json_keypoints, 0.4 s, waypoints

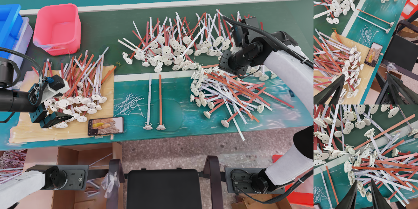R 438 -270 156, 37 3 -93, -31 -94 -15, 26. L 239 321 218, 25 -46 -85, -86 -50 1, 91. Camera 49 3 708, 37 1 -93, 2 -100 0
{"right": {"points": [393.9, -273.8, 268.0, 444.9, -248.5, 159.9, 430.8, -291.7, 152.9]}, "left": {"points": [208.4, 375.3, 320.7, 190.7, 292.7, 219.0, 286.5, 348.4, 217.5]}}

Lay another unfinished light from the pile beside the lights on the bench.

{"right": {"points": [404.2, -280.2, 258.7, 454.1, -259.7, 149.0, 437.9, -303.2, 143.5]}, "left": {"points": [208.2, 375.3, 320.6, 190.3, 292.5, 218.9, 286.8, 348.7, 217.5]}}
